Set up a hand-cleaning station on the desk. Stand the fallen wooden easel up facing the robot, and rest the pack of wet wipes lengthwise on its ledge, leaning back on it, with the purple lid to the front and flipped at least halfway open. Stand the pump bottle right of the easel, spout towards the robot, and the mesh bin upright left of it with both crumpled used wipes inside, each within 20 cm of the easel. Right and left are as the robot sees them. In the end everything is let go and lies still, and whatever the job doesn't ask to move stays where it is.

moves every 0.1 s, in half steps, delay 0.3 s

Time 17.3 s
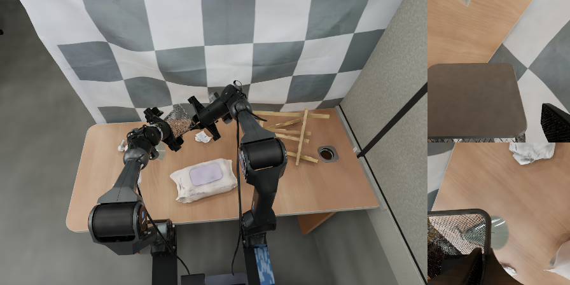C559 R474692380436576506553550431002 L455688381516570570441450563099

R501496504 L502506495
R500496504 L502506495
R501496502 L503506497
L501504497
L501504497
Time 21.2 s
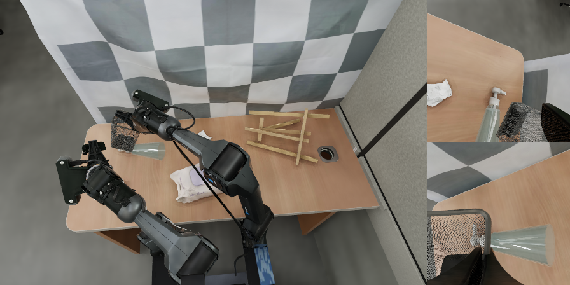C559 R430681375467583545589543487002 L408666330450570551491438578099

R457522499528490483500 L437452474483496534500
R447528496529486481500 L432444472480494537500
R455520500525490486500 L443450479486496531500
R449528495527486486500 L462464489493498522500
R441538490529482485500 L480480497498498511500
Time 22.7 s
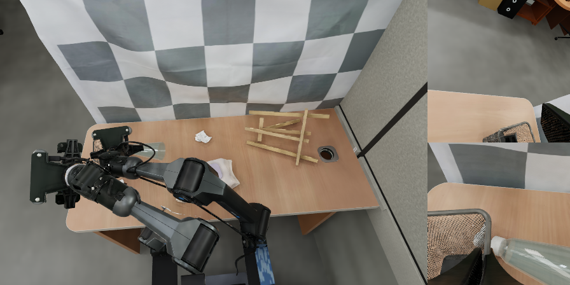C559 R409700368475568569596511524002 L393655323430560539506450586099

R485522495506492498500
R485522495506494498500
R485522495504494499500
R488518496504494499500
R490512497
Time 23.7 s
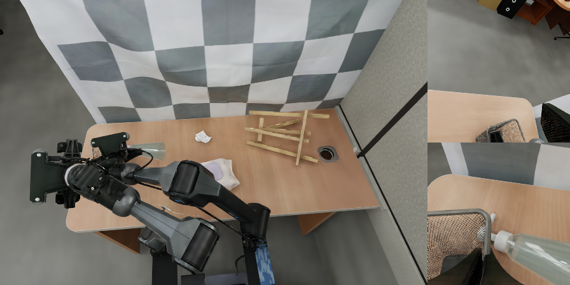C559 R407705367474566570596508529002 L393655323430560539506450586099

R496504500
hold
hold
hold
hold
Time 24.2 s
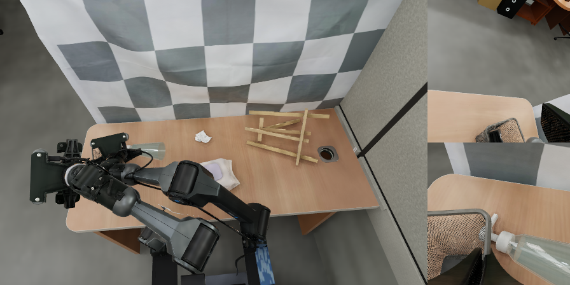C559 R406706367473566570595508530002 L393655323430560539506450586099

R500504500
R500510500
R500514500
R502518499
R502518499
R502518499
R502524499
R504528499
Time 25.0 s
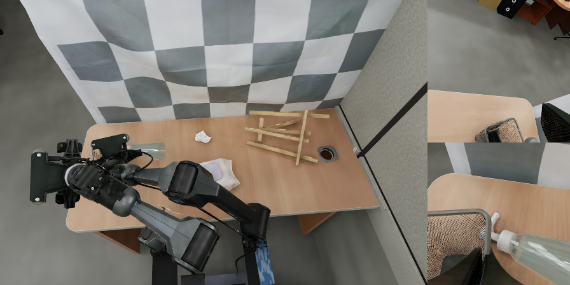C559 R406707367472565571595509530002 L393655323430560539506450586099

R504528499
R506532500498500494500
R508538499497500493500
R500500500500500500500
hold
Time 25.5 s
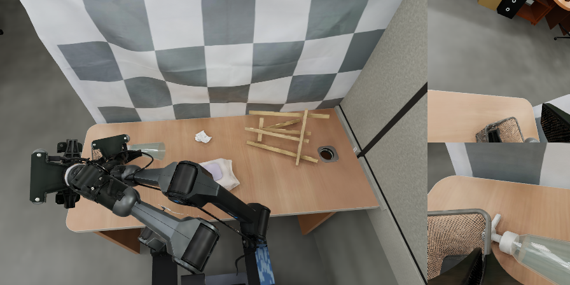C559 R405707367470564571595511530002 L393655323430560539506450586099

R502504499
R502506499
R502506499499500498535
R502504499499500498535
R502504499499500498523
R502504499
R502504499
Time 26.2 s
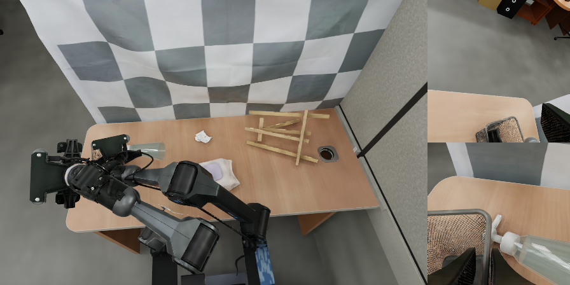C559 R405707367470564571595511530032 L393655323430560539506450586099

hold
hold
hold
hold
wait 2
R506492487
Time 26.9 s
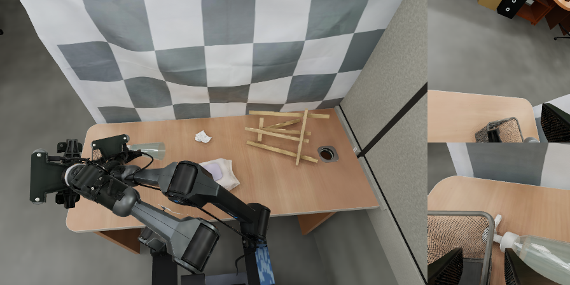C559 R405707367470564571595510531035 L393655323430560539506450586099

R512480474
R532464467499498498500 L510508515500504496500
R552448462496496495500 L518516532503510490500
R550446473 L519518534502510489500
R561450492498494494500 L525530540501514485496
R576460508497490491500 L535540549499518481500
R588466519496488489500 L544548556499520475500
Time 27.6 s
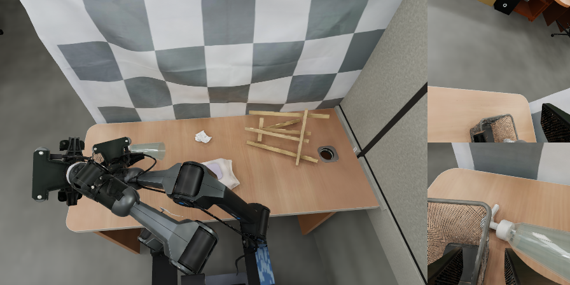C559 R410703361469566568594508534035 L395656327433561543507448585099

R560470518498490494500 L534536539499514479500
R558470513499490496500 L537538535497514480495
R565470508497490499500 L547544540494516479495
R580466509497488497500 L557552549492520473500
R557470511498492501500 L542542533492512479500
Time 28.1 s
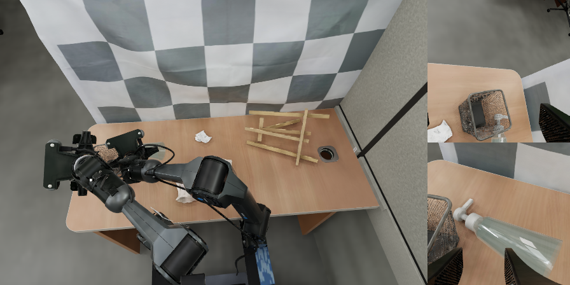C559 R424699362471571565592501540035 L400662335445567550511446584094

R558470508500492500500 L543542529489512481500
R565470503501492502500 L550546532486514480500
R581468504500490500500 L559554538483518478500
R557472504501494502500 L543542523486512484500
R558472502501496504500 L546542521482512487493
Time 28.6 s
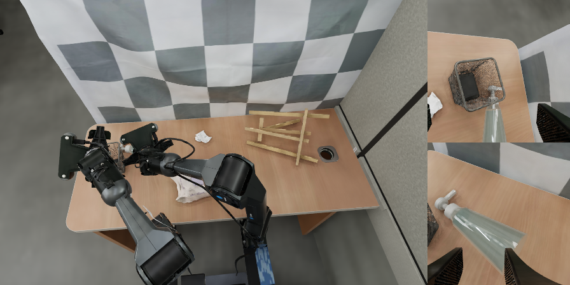C559 R439696363470573561589498546035 L409670345461576553513447584092

R566474499504496505500 L553544523478514487493
R581472500503494503500 L564550528475516486500
R558474502503496503500 L545538517481510490500
R558474500504498505500 L545534517480512492500
R565474497507500506500 L551536522478514493500
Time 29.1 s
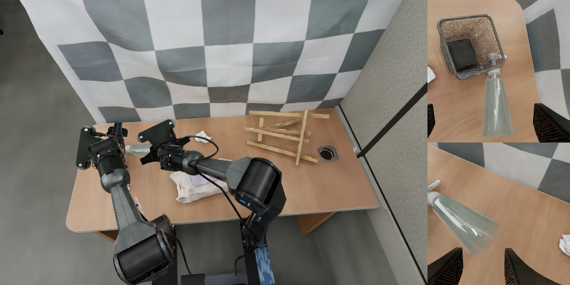C559 R454693363469574559587497549035 L420680352477585547516456588085

R580472498507500506500 L564542528474516493500
R558476500506500504500 L546528519482512496500
R558478500506502504500 L546524521481510501492
R565476497508502505500 L553524527479512501492
R580474496508504505500 L564530534475516503500
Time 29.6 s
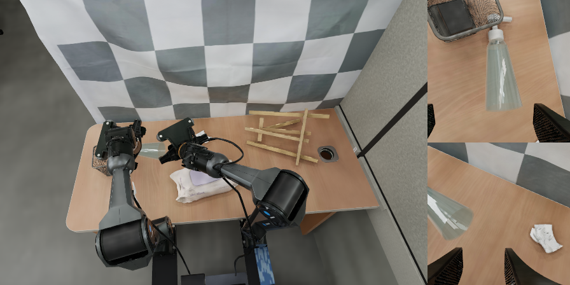C559 R468690363468573560587496550035 L431688358487592537523467591085

R559478497508504505500 L544522522482510503500
R559478497508506505500 L545520524482510504500
R566476499510508505500 L551522528483512506500
R580472498512510504500 L562526535482514509500
R559476497510508505500 L545518524486510507500
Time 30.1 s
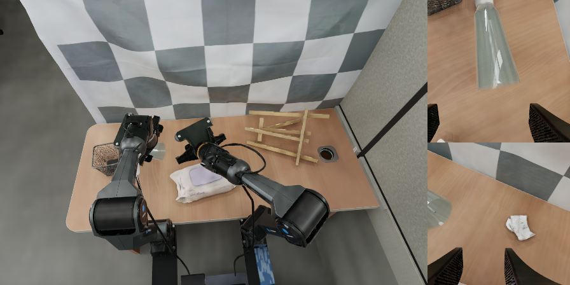C559 R481688361470571563588495548035 L441694364490596526531478592078

R561476497510510503500 L543518524488508509494
R567474496510514503500 L549520529488510509494
R584472497511516502500 L561524537486512509500
R563480496507512502500 L544516526490508508500
R564478493508514499500 L545518524491508510500
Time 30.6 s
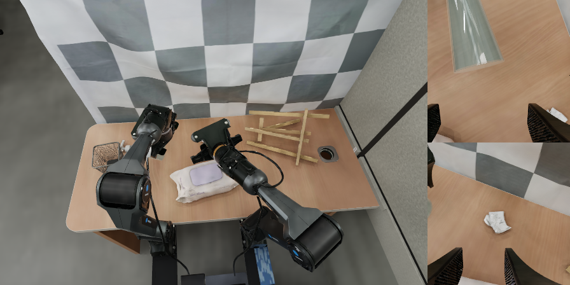C559 R494684361473567569591493542035 L453700372489597519540487591073

R569474491507516497500 L550520526491508510500
R585468492509520497500 L562526535491510510500
R562476494507516497500 L543518524493508509500
R559472491507516497500 L543520524495508508494
R565464491509518495500 L548524525493508509494
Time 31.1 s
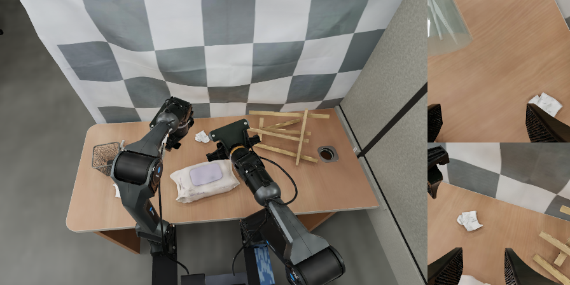C559 R509680360482563575594489531035 L465706379487598514547494588073

R575458489512520491500 L556526530493508509500
R557460492511514496500 L544520522494508507500
R532468494508508499500 L536516516496506506500
R512476498506502500500 L530514512498504505500
R504480499 L529514510498504505500
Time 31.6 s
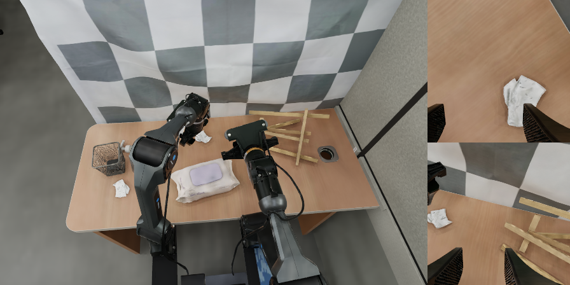C559 R522676358494561579597484520035 L476712385485598511553499585067

R502482499505502502500 L525510510498504505500
R502482499505502502500 L521506509498502505500
R502482499505502502500 L515502507498502505500
R502486499 L512502504498502507500
R500492500 L511502502498502505500
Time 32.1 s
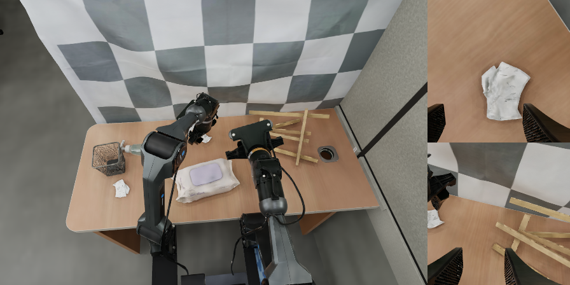C559 R524675358494561579597483520035 L482717389485598510556500583067

L511500502498502505500
L511500502
L506496500
L503494497
L500492494
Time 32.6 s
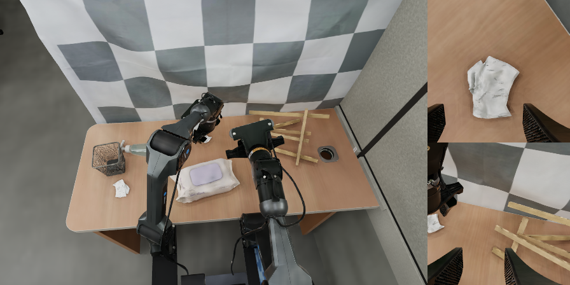C559 R524673358494559581597484518035 L485719390484598510557501582067

L498492494
L498492494
L498492494
L499492496
L497494499
L498496501
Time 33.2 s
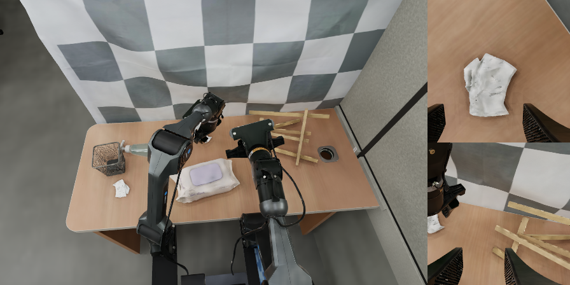C559 R524673358494559581597485518035 L485719390483598509557502582067

hold
hold
hold
hold
L499504503
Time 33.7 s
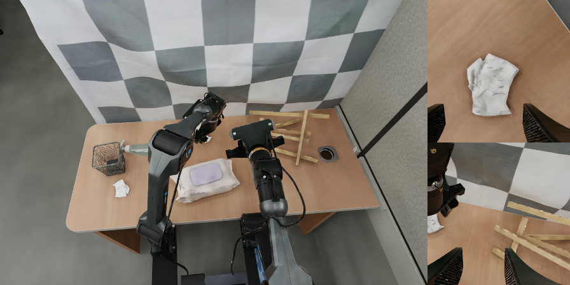C559 R524673358494559581597484518035 L485719390482598509557503582067

L499510503
L499512503
L498516505
L498522505
L496524506
L496526506
L494528507
L493526505
L493528505
L493528505
L493526503
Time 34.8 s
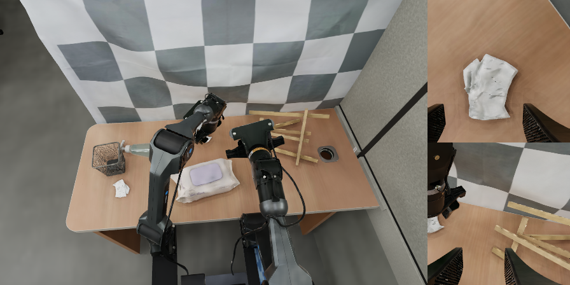C559 R524673358494559581597484518035 L485721391482598509557503582067

L493528503
L493528503
L494526502
L494526502
L494528500
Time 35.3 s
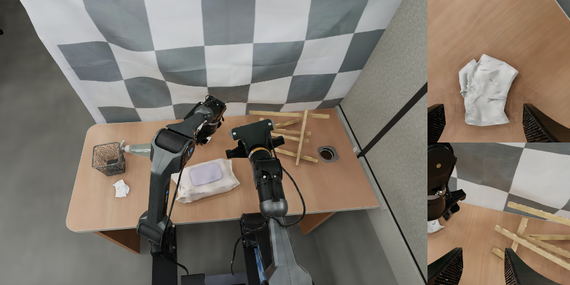C559 R524673358494559581597484518035 L485724391482598509557503582067

L494524500
L494526500
L494528502
L494526502
L494526500
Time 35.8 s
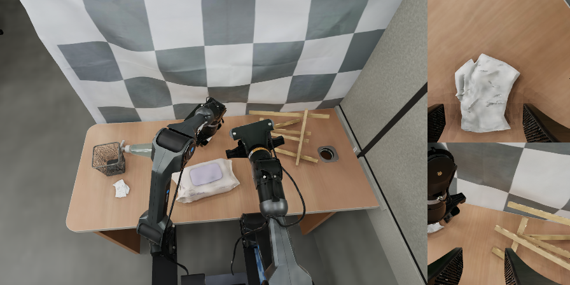C559 R524673358494559581597484518035 L485727391482598509557503582067

L494526500
L494524500
L493524498500500500494
L500500500500500500494
L500500500500500500488
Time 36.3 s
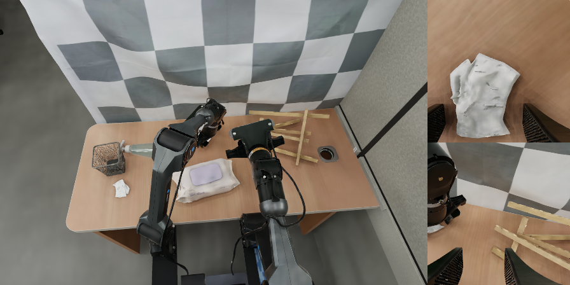C559 R524673358494559581597484518035 L485729391482598510557503582067

L497502499500500500488
L496502501500500500488
L498502501500500500488
L498502501500500500488
L498502501500500500488
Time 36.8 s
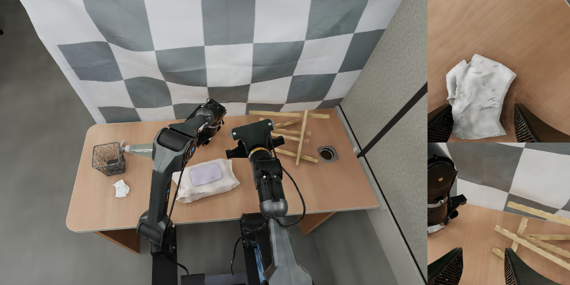C559 R524673358494559581597484518035 L486729392482598511557501582049

L498502501500500500488
L498502501500500500488
L498502501500500500494
L498502501500500500494
L498502501500500500494
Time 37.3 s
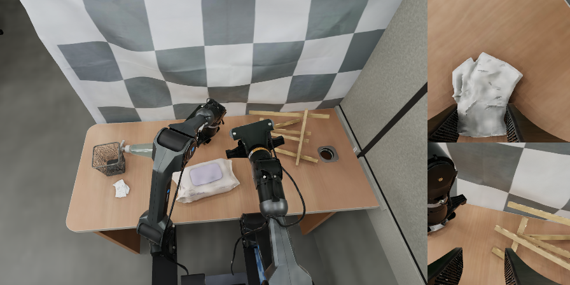C559 R524673358494559581597484518035 L486729392482598511557501582038

L500502500500500500504
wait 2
L500486500
L500470500
L483440489506500504500
L469412480511500507500
L444396465521498509500
L425398453525494514500
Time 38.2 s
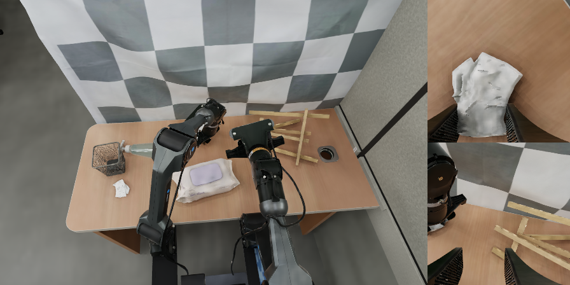C559 R524673358494559581597484518035 L485726392482598511557502582038

L408410449528486511500
L401416451528480507500
L407434462525474499500
L412446475521470492500
L430462483518474491500
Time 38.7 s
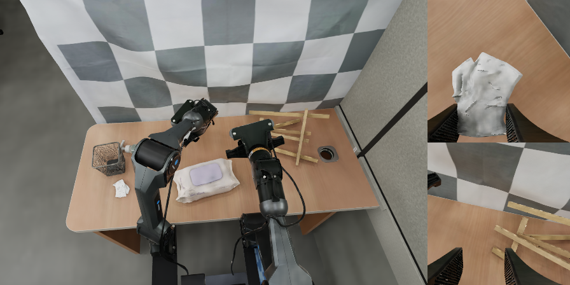C559 R524673358494559581597484518035 L470707383473593524554493584038

L431468487515470488500
L427470489512464485500
L449478494508472486500
L449482494506470483500
L443484496506466481500
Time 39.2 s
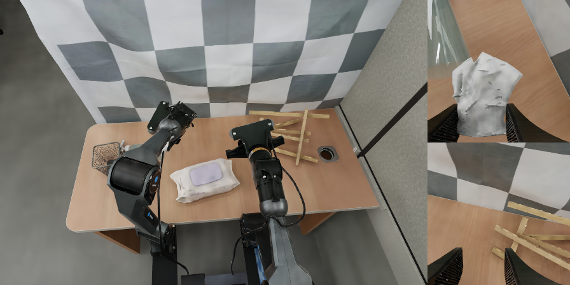C559 R524673358494559581597484518035 L452698379471591529532480593038

L428482497504460477500
L422478501505458475500
L449480502504472482500
L449482500502476482500
L442484498502476482500
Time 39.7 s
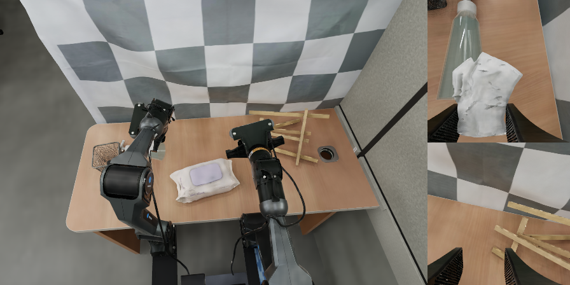C559 R524673358494559581597484518035 L439696378475594525507476597037

L440488499499476481500
L433494493497480482500
L430498490496482482500
L423500488496484482500
L450500491497490486500
